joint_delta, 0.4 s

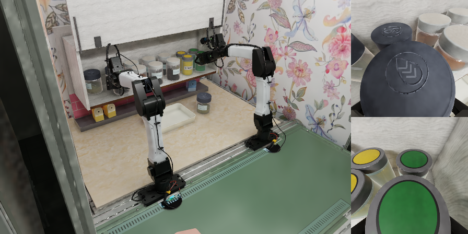R joints -1 102 92 -20 -5 -2, 536 -303 268, 86 7 -51, 7 -100 -1, 68. L joints -2 102 90 -21 19 12, 519 229 261, 78 -36 -51, -42 -91 0, 84. Camera -668 694 866, 69 -47 -54, -56 -83 0

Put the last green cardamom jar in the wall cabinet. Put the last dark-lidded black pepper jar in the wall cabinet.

R504503472535510505518 L493502470544492490508
